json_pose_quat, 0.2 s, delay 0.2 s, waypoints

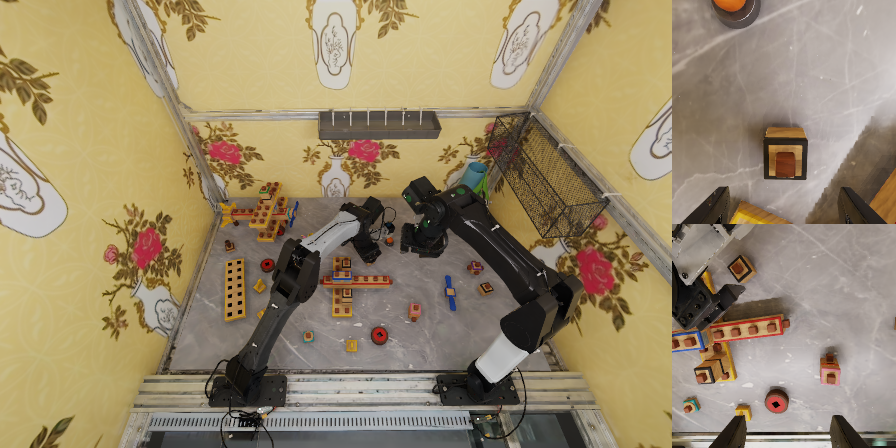R 295 -143 245, 18 12 -98, -16 -98 -15, 47. L 415 -41 66, 12 -23 -97, -89 -45 -1, 64. Camera -141 58 882, 65 1 -76, 0 -100 -2
{"right": {"position": [0.295, -0.143, 0.245], "rotation": [0.067, -0.990, 0.088, -0.086], "gripper": 0.047}, "left": {"position": [0.415, -0.041, 0.066], "rotation": [0.066, 0.843, -0.522, 0.113], "gripper": 0.064}}

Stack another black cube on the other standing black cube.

{"right": {"position": [0.296, -0.143, 0.244], "rotation": [0.065, -0.991, 0.088, -0.084]}, "left": {"position": [0.418, -0.048, 0.038], "rotation": [0.068, 0.842, -0.523, 0.112]}}
